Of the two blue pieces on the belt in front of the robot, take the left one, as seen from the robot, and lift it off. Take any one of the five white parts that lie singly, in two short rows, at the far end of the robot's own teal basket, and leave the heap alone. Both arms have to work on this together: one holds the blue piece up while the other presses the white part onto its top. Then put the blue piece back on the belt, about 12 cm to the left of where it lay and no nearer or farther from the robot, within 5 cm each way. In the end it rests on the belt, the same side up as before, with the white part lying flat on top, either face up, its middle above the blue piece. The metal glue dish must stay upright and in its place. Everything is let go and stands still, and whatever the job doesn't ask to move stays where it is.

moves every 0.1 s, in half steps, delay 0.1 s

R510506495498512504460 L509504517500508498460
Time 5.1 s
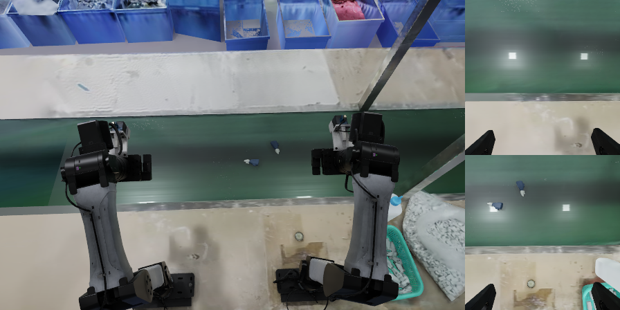C561 R573675346498590544600501504095 L435676341499589546600499505095

R521512489498524508460 L518510533500516496460
R537522480495544514460 L533518560502532492464
R550528471495562520467 L549522585505546490484
R556528461497576522477 L566522604511556487492
R558530457497586524493 L576520612517562485500
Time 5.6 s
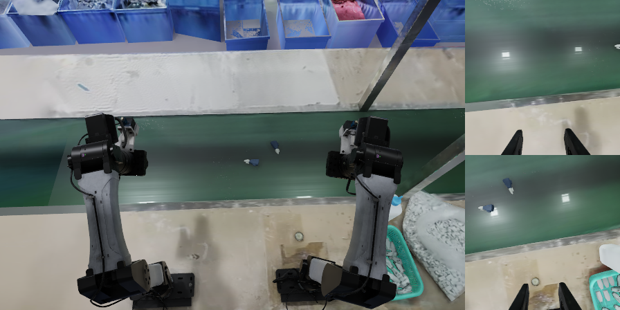C561 R579679343501591541598507482027 L439682348507591541600495492041

R559532453497590526500 L586518611521566483500
R557532453499594526500 L590516609523568483500
R555534451499594526500 L596520604525568481500
R551532449501594524500 L601524600525568479500
R549532447501596524500 L603528592525568477500
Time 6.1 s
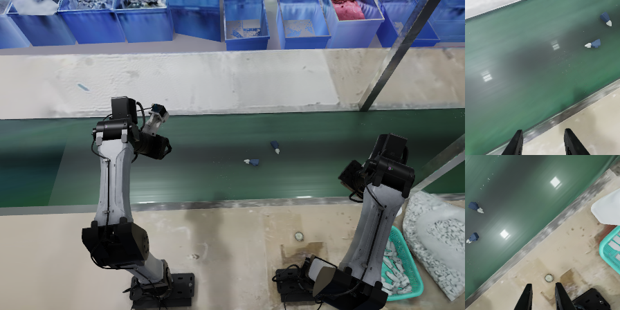C561 R590687334508594534571519432024 L453691367531587537589487456041

R547532445501596522500 L607530588527568477500
R543532444501596522500 L610532578527568475500
R541532442501596520500 L614536570530566474500
R539532440501596520500 L615540562530566470500
R537532440501596520500 L617544557530564470500
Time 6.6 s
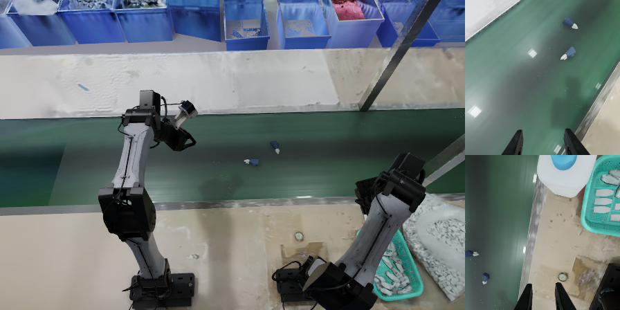C561 R599695323512596526516524404024 L471704382554580527564482425041

R536532438501598520500 L617548551530564468500
R534534438501598518500 L618550543530562466500
R532534436501598518500 L616554533530562464500
R532532436499596518500 L617558525528560462500
R534532436497596520500 L613562514528558460500
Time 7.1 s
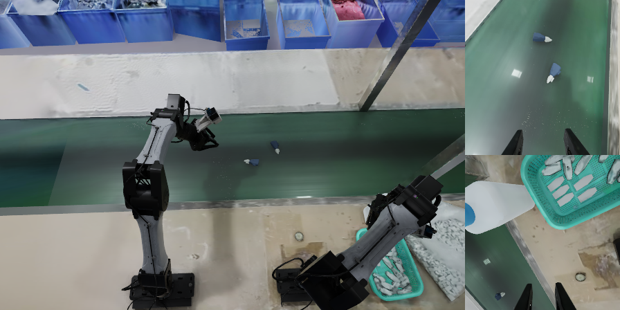C561 R607702312513597518455522413024 L491720390573567512530484406041

R536538438495594522500 L612566504526556457500
R542554436491592526500 L600564496522550459500
R546566436488590527500 L591560491520546461500
R543582444489574525500 L573546488518536465500
R539596454487560523500 L559536487514530469500
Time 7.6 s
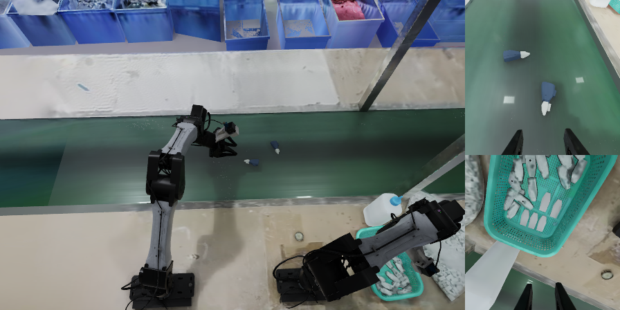C561 R616711301507599509412510453024 L509737391584553494498491400041

R524594469489538515500 L543522488509522474500
R515584481491524510500 L532512494507518478500
R507560486494514502500 L523502491503512482500
R505544488496508500500 L517496491499508486500
R503526490496506500500 L513494487497506488500
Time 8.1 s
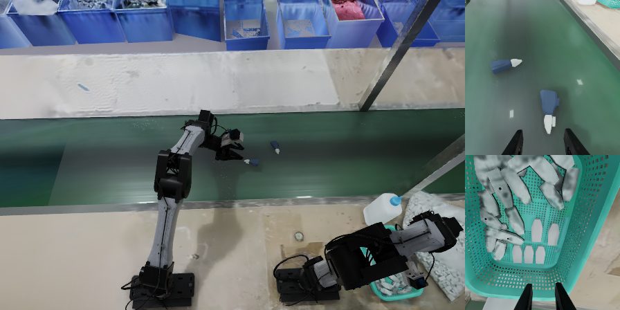C561 R621728297499600504404501472024 L515743391588547488488499401041

R499514490496504502500 L513496489495506488500
R495508490496504504500 L513496489495506490500
R491506487494504506500 L513496489495504490500
R487506487494504508500 L511498489494504492500
R487506487494504508500 L507500490494502494500
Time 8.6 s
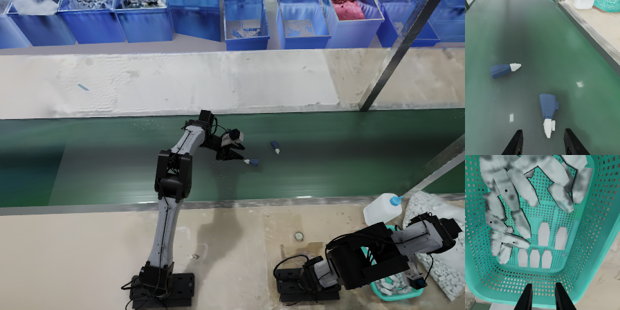C561 R622729297502600505404503473024 L516742391589544487486499401041

R487506489496504508500 L502504492
R486504491496502506500 L500504496
R486502493498500506500 L498504498
R490500495 L498504498
R496500498 L498504498
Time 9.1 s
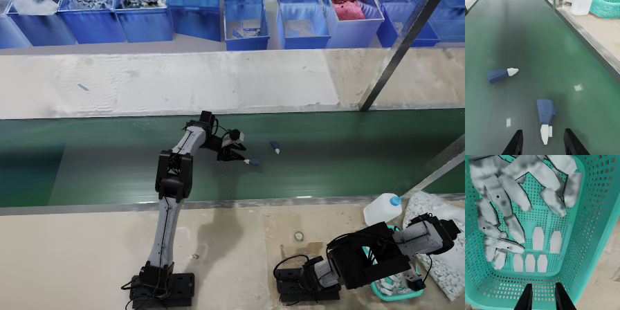C561 R621730296500600502403500474024 L517742390590541485485498401041

L498504498
hold
hold
hold
hold
